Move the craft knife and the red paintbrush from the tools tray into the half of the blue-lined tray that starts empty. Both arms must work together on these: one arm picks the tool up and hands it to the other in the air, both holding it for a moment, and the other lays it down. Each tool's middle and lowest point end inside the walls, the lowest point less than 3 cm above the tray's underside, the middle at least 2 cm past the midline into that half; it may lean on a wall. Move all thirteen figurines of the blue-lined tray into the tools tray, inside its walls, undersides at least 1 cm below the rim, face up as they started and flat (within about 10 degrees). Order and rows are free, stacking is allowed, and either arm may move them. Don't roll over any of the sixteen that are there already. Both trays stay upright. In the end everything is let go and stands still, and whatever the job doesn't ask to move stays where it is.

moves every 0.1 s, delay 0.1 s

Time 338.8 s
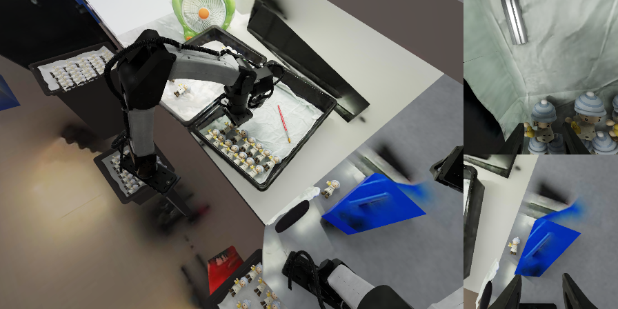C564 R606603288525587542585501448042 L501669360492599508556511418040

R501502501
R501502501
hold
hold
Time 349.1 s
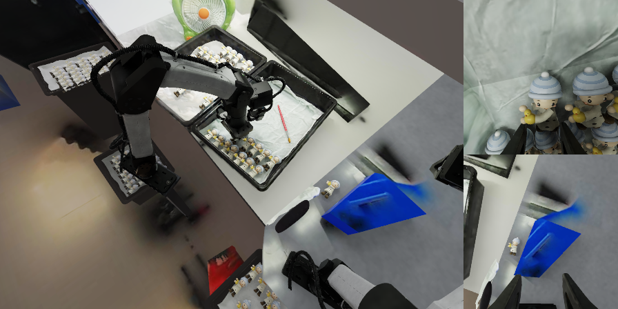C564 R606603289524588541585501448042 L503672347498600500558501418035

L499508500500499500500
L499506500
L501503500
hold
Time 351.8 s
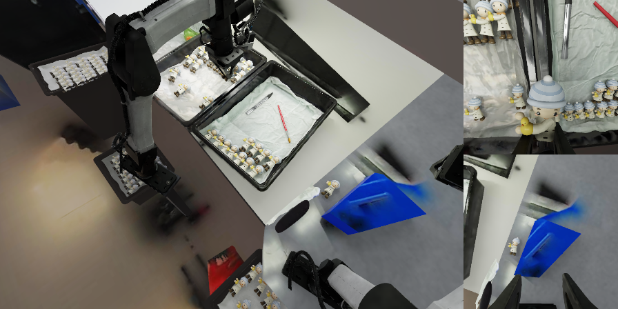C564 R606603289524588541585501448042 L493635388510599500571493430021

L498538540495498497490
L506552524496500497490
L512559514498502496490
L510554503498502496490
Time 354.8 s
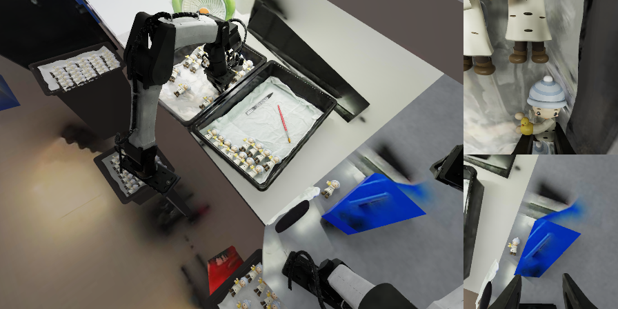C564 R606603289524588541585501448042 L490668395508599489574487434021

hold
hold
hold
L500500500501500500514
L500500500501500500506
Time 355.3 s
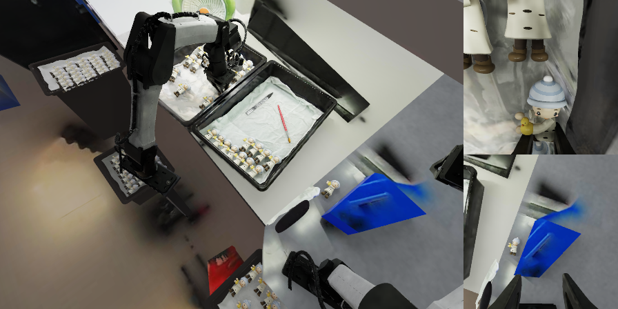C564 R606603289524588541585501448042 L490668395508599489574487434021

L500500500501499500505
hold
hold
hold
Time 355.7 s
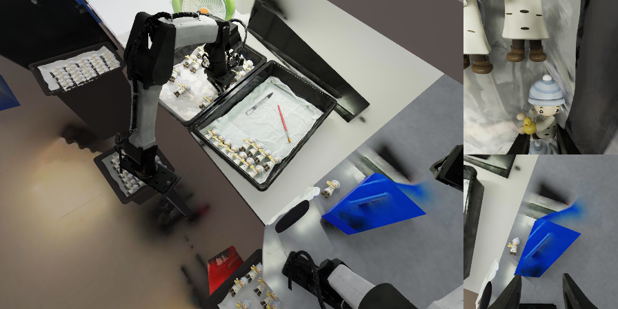C564 R606603289524588541585501448042 L490668394508599489574487434027

hold
L494492496498500502500
L489484490495500504500
L486467490494500504500
L486450493495500504500
L492442499499498502500
L494442500501497501500
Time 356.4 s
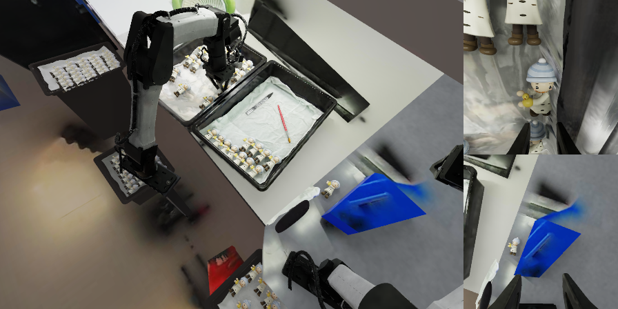C564 R606603289524588541585501448042 L489658394506599487574486434027

L503453487503496502508
L513461476505494502508
L525473457506495502505
L535480446508496501500
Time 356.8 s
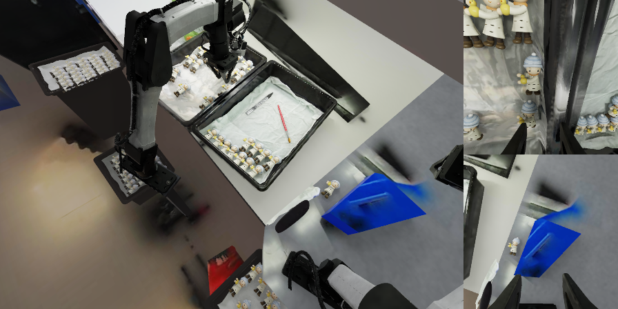C564 R606603289524588541585501448042 L493649391506599490575489435034

L537493441508496501500
L538504446509495500500
L538517452509495500500
L538524454508496499500
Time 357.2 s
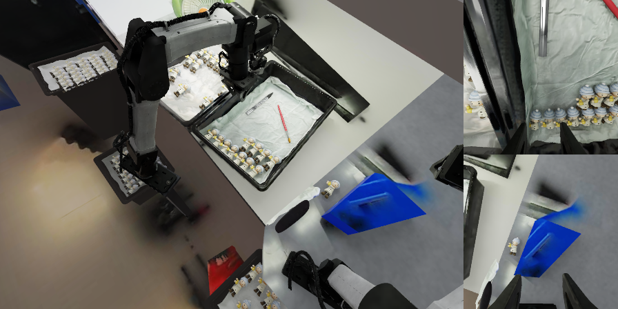C564 R606603289524588541585501448042 L506648368502600493572493431035

L535528459508497498500
L532529462507498498500
L525530473506498498500
L521531482505499498500
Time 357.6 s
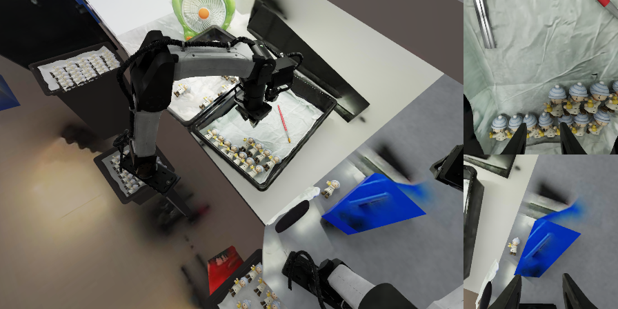C564 R606603289524588541585501448042 L516657350500600496570497428035

L512533494504498500500
L506533501503499501500
L500526506503498502500
L497521506502498502500
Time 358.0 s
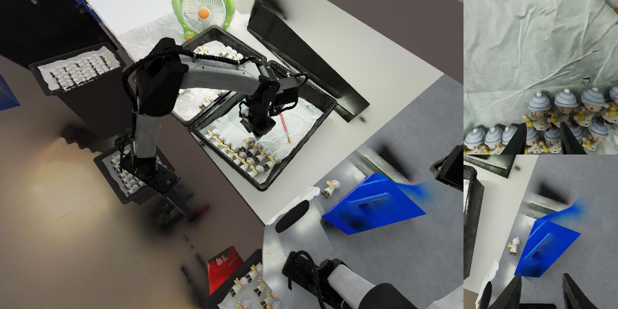C564 R606603289524588541585501448042 L518666345499600497569498427035

L498514507502498502500
L499511507502498501500
L501508506502498501500
L500508506502498501500
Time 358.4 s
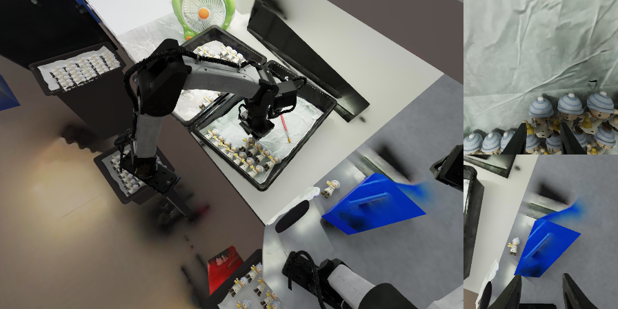C564 R606603289524588541585501448042 L518667344499600497569499427035

L500508506502498501500
L500508506502498501500
L499507505
L499505504
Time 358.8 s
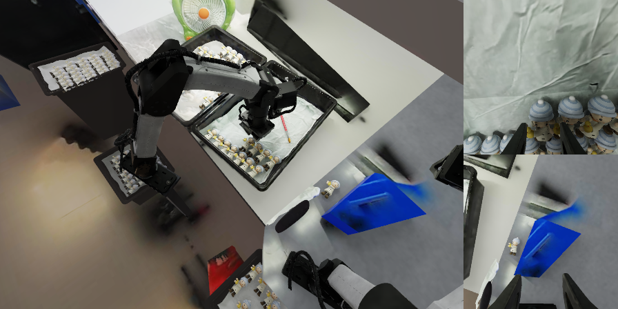C564 R606603289524588541585501448042 L518668345499600498569499428035

L499502503
L500500502
hold
hold
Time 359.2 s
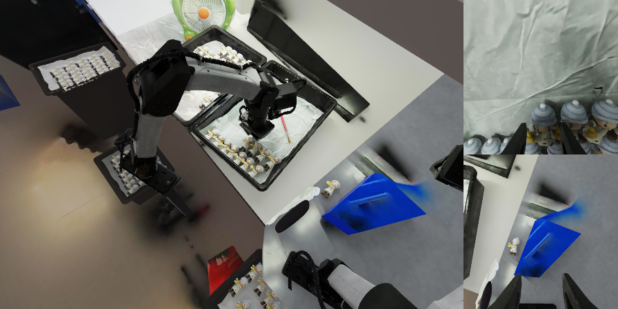C564 R606603289524588541585501448042 L518669346498600499570501428035

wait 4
L498500501
L496500502
L496500502
L498499501
L501497500
L501497499
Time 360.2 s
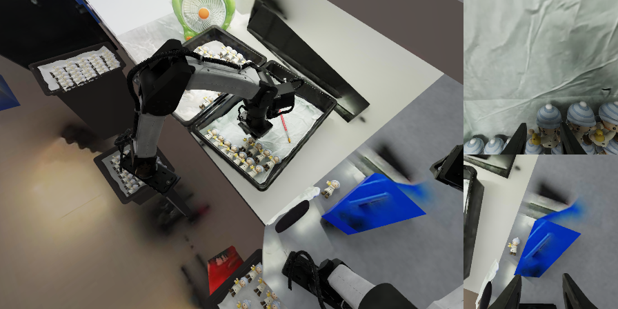C564 R606603289524588541585501448042 L517670346497600499570501429035

L501497499
L501497499
L501497499
L501497499
L501497499
L501497499
L501497499
L501497500
L501497500
L501497500
L501497500
L501497500
L500498500
L500498500
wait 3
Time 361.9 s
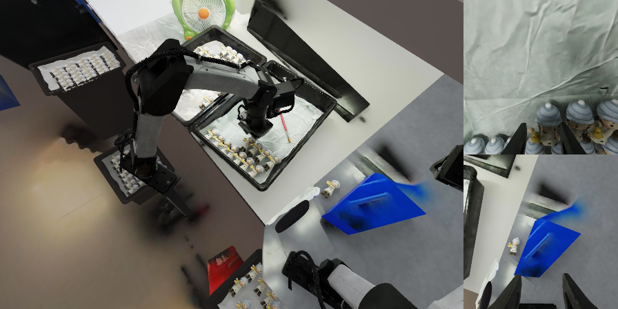C564 R606603289524588541585501448042 L517669346498600499570501429035

L502504500
L503507501501500499500
L503510501
L502512501
L500512501500500501500
L497515500
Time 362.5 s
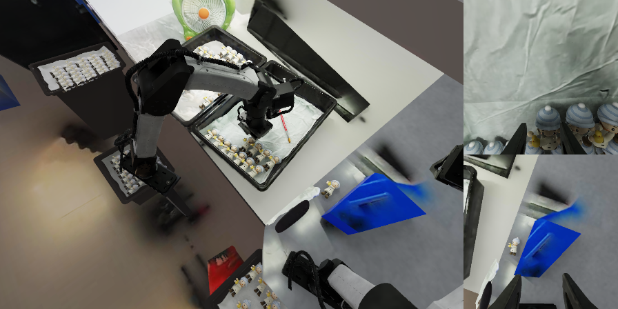C564 R606603289524588541585501448042 L517670347499600500570500429035

L497515500
L497514499
L497514499499500503500
L497514499499500503500
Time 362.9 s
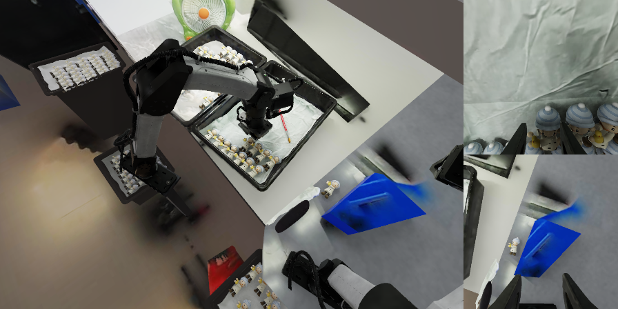C564 R606603289524588541585501448042 L517670347500600500570500429035

L497514500499500503500
L497514499499500503500
L497514499499500503500
L497514499499500503500
L494509498499500505500
L491503497498500506500
L495498499499500504500
L499494500
L499494500
L499495500
L497499500
L496500499499500503500
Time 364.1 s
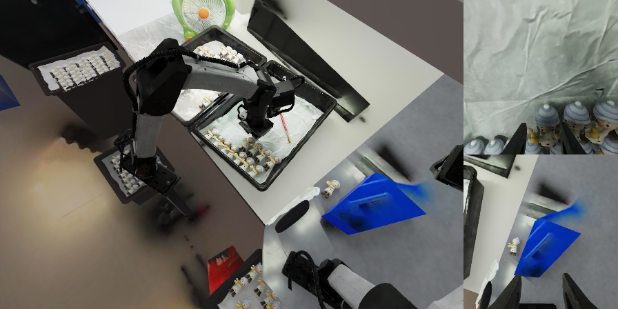C564 R606603289524588541585501448042 L518669347501600500570500428035

L497500499
L497500499
L498500499
hold
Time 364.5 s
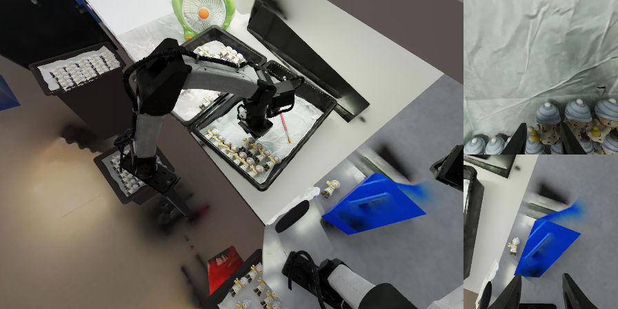C564 R606603289524588541585501448042 L517669346499600500570500428035

L499502500
L499504500
L499504500
L500504500
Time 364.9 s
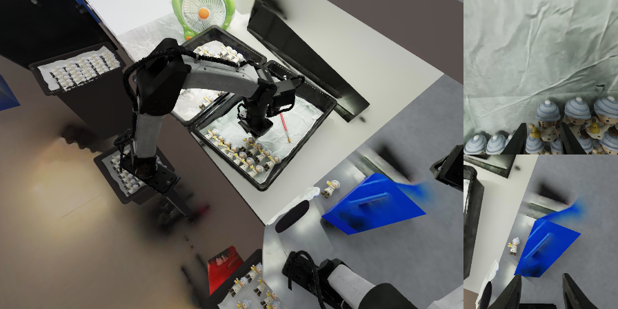C564 R606603289524588541585501448042 L517668346499600499570500428035

L500504500
L500503500
hold
hold
hold
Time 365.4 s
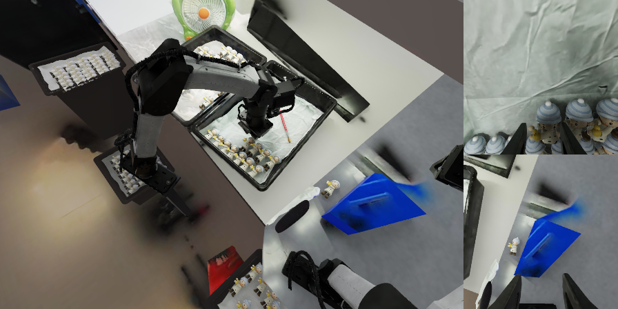C564 R606603289524588541585501448042 L517669346498600499570501428035

L502501498
L502502496
L502502497
L502501497
L502501498
L502501498
L502501498
L502501498
L502501498
L502501499
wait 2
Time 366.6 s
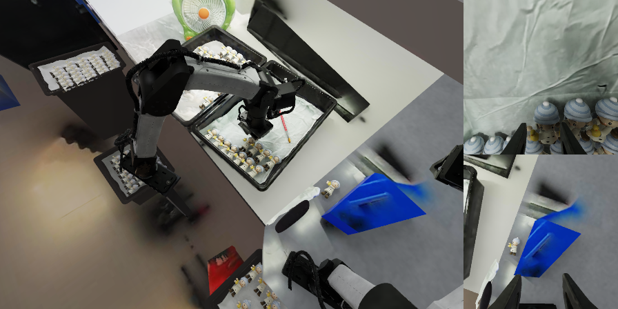C564 R606603289524588541585501448042 L517669346497600499569501428035

hold
L503503501
L504506501501499498500
L505509501
L504510501
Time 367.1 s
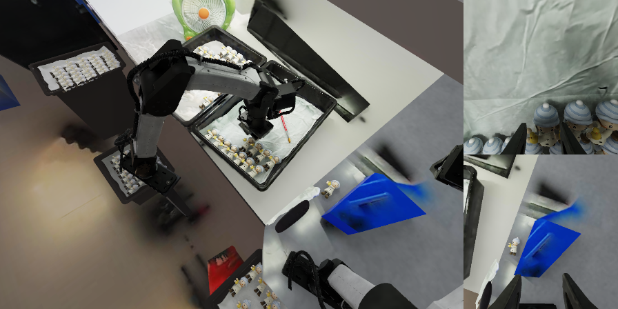C564 R606603289524588541585501448042 L518670346498600499570501428035

L499513500
L494515499500500502500
L493513499
L495509499
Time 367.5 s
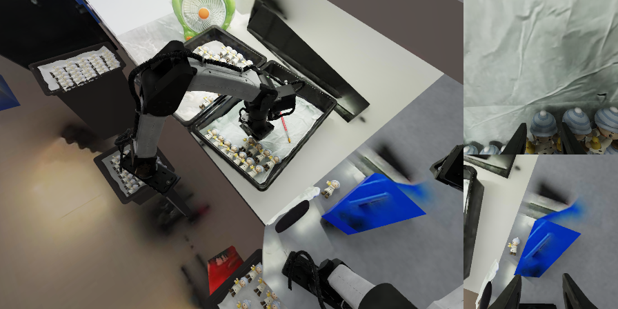C564 R606603289524588541585501448042 L519672346499600500570500429035

L496506500
L496506500
L496506499
L496505500
L496505500
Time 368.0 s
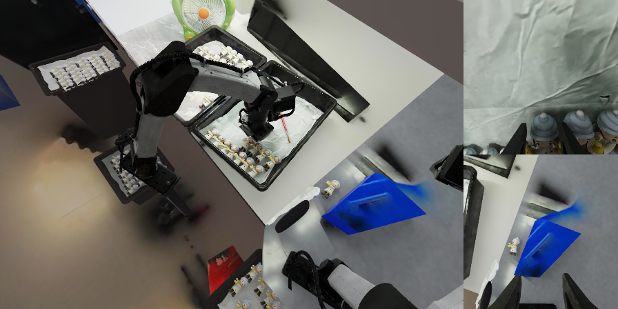C564 R606603289524588541585501448042 L518673346499600499570501429035

L497503500
L498502500
hold
hold
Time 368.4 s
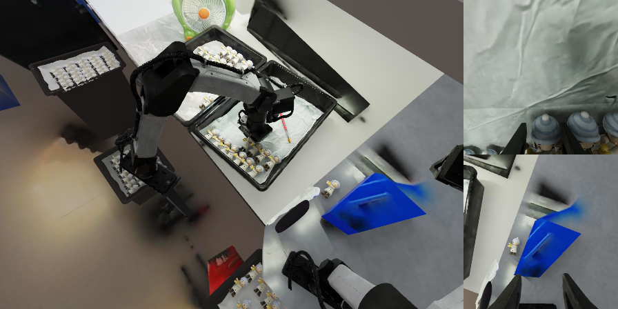C564 R606603289524588541585501448042 L517674346498600499570501429035

hold
hold
L500499500500500500465
L500499500500500500465
L500499500500500500476
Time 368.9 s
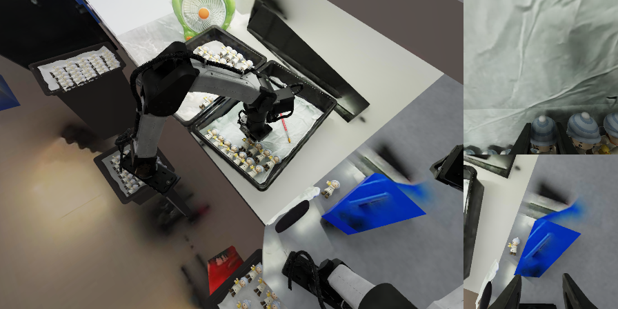C564 R606603289524588541585501448042 L517674346498600500570501429025

L500499500500500500476
L500499500500500500476
L495492499499500502490
L491484499498500505490
L492472500498501506490
L495460502498501505490
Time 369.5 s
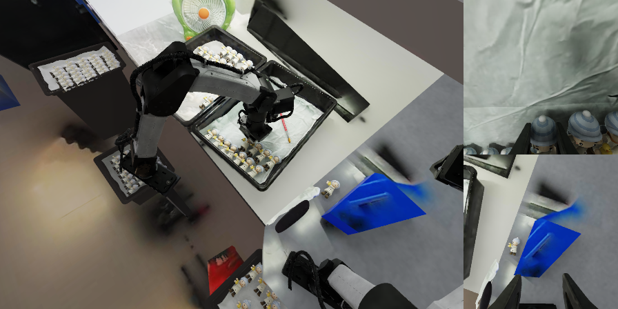C564 R606603289524588541585501448042 L517673345496600499570502429025

L496454508498503503490
L491454511497504502490
L475454522495505502490
L462452533494505500490
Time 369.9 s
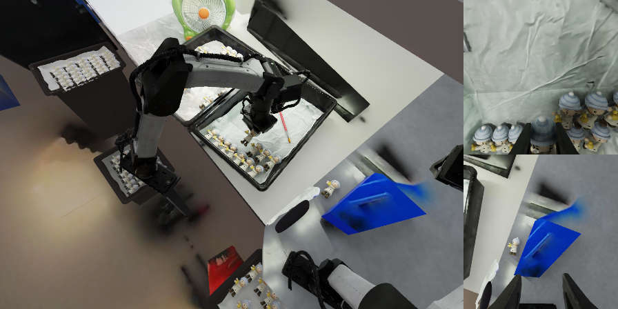C564 R606603289524588541585501448042 L518661349496600499569502427025

L452447541494505498490
L451440541494505495490
L455442542495506492490
L456449543495507491490
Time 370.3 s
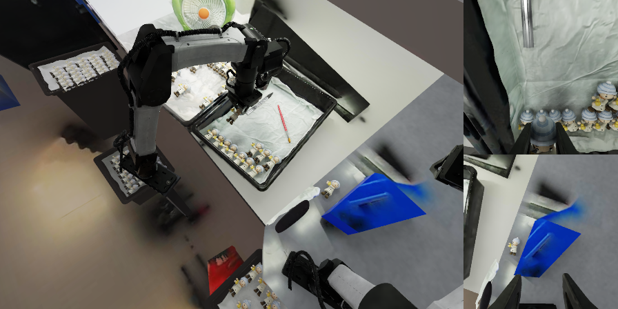C564 R606603289524588541585501448042 L505651364496600496571500429025

L456467548496506490490
L458480552498506489490
L460500550500505489490
L466515548501504489490
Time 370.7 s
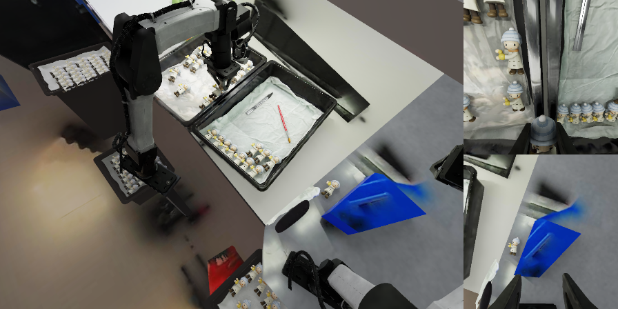C564 R606603289524588541585501448042 L489646383501600494573495431025

L473530541501504491490
L477537535500503492490
L487539525499502493490
L493538517499501494490
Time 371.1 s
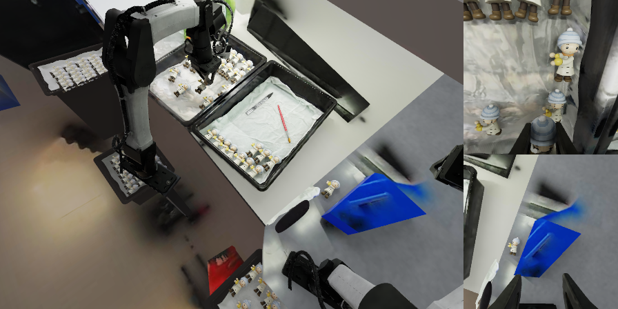C564 R606603289524588541585501448042 L476655395504600493574492433025

L500530508499502494490
L504524503499502495490
L504516500498502495490
L502512498497501496490
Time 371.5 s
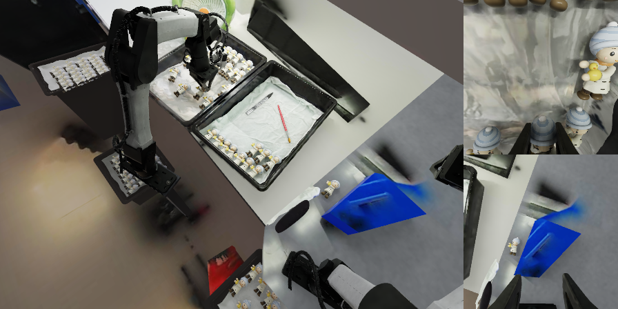C564 R606603289524588541585501448042 L474665396504600491575491434025

L502507498498502496490
L503504499498501496490
L503502500498501496490
L503500500498501496490
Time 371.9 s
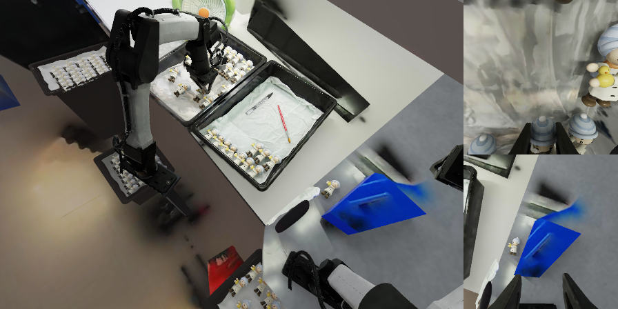C564 R606603289524588541585501448042 L474668396504599491575491434025

L503500500498501496490
L503500500498501496490
L503500500499501496490
L502499500499501497490
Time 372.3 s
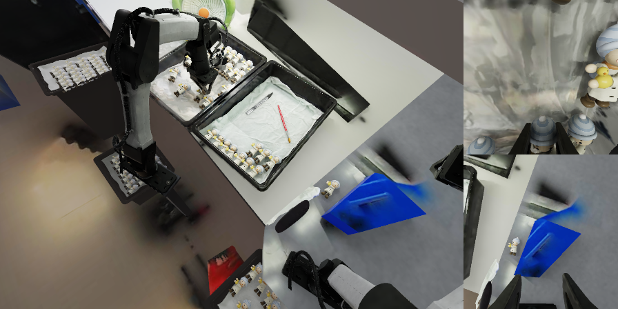C564 R606603289524588541585501448042 L474668396506599489574488434025

L502499500
hold
hold
hold
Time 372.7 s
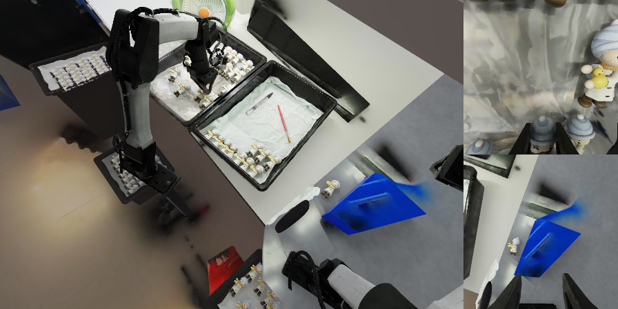C564 R606603289524588541585501448042 L474668396508599489573487433025

hold
L500499501501500500514
L500499501501500500506
hold
hold
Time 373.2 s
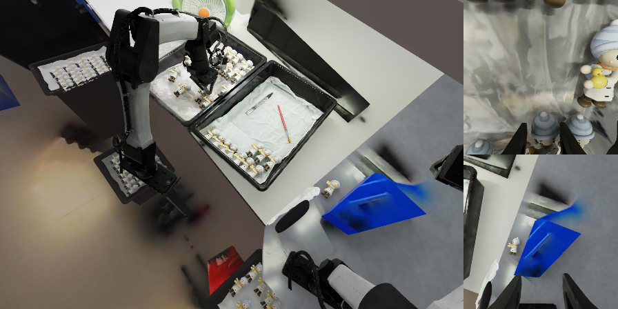C564 R606603289524588541585501448042 L474668396508599489573487433032

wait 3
L495490494497500502500
L490481488494500504500
L490463486494499504500
L492447486494498504500
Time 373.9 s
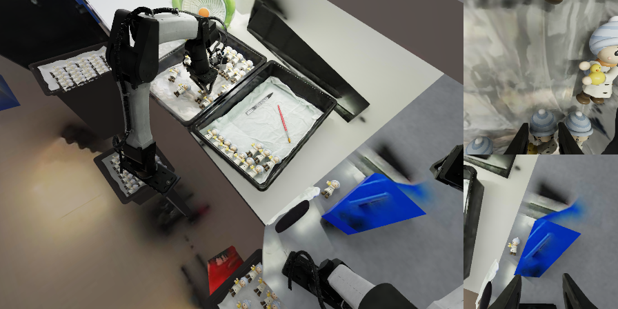C564 R606603289524588541585501448042 L474666395507599487574486434031

L504439481498498504500
L515437474502497503500
L531449458504498503505
L544459447506499503505
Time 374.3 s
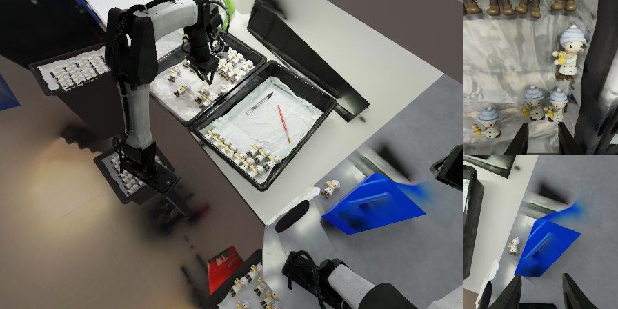C564 R606603289524588541585501448042 L478653393507599488574487434031

L549474441506499504500
L548486441506498504500
L545499442506498504500
L545507444506498503500
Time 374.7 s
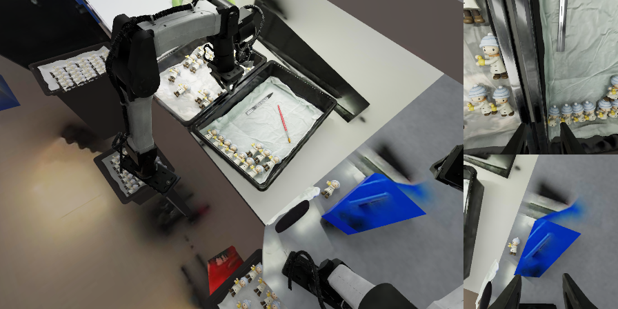C564 R606603289524588541585501448042 L500647371504600492567491426035

L546515448507498501500
L547521451508499500500
L544530454507499501500
L543537456506500503500
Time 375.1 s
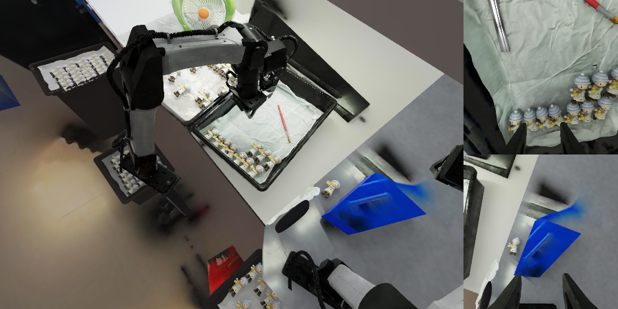C564 R606603289524588541585501448042 L515651352504600496561494421035

L536539465505500503500
L531536473505500502500
L520528488505499500500
L512525497504499499500
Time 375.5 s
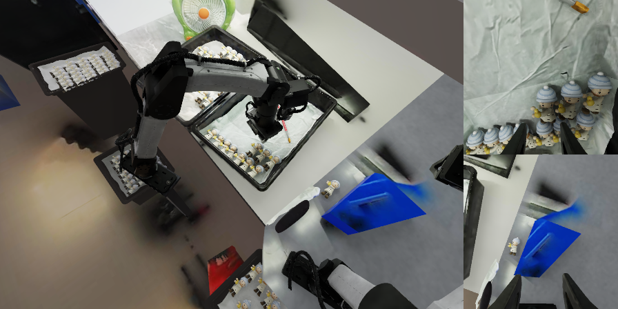C564 R606603289524588541585501448042 L525663339500600497556497417035

L502521503504498501500
L495520503503497503500
L495515503503497504500
L497510504503497503500
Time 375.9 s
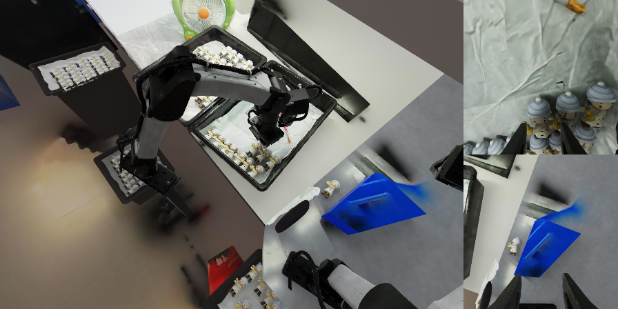C564 R606603289524588541585501448043 L525667339500600497556497417035

L499507504503498502500
L499506504503498502500
L498505504503498502500
L498505504503498502500
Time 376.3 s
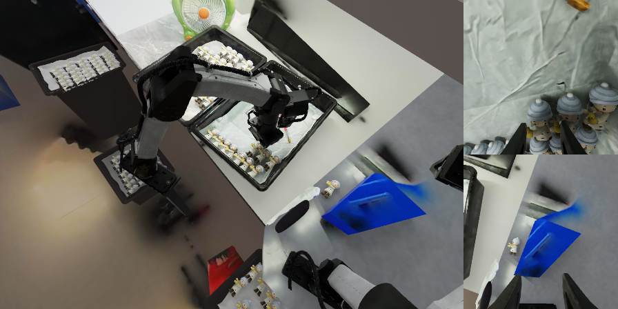C564 R606603289524588541585501448042 L525668339500600497556498417035

L498505503503498502500
L499504502502498501500
L499502501
hold
